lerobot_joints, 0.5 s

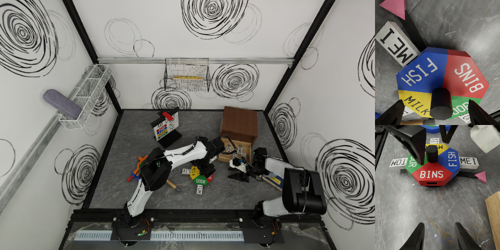R joints -7 84 34 -41 -56 -87, 213 -189 65, 10 82 -57, 99 -14 -3, 38. L joints -58 121 101 -70 -1 -8, 226 -31 69, 0 2 -100, -75 -67 -2, 85. Camera -137 52 894, 64 -1 -77, 0 -100 1
{"right_j1.pos": -6.8, "right_j2.pos": 83.7, "right_j3.pos": 34.4, "right_j4.pos": -40.8, "right_j5.pos": -55.8, "right_j6.pos": -87.3, "right_grip.pos": 41, "left_j1.pos": -57.5, "left_j2.pos": 121.4, "left_j3.pos": 100.5, "left_j4.pos": -70.3, "left_j5.pos": -0.9, "left_j6.pos": -8.4, "left_grip.pos": 91}

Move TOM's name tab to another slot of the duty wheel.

{"right_j1.pos": -6.3, "right_j2.pos": 85.6, "right_j3.pos": 32.0, "right_j4.pos": -38.1, "right_j5.pos": -58.5, "right_j6.pos": -91.0, "right_grip.pos": 40, "left_j1.pos": -57.6, "left_j2.pos": 120.4, "left_j3.pos": 101.0, "left_j4.pos": -70.4, "left_j5.pos": 0.3, "left_j6.pos": -3.3, "left_grip.pos": 92}
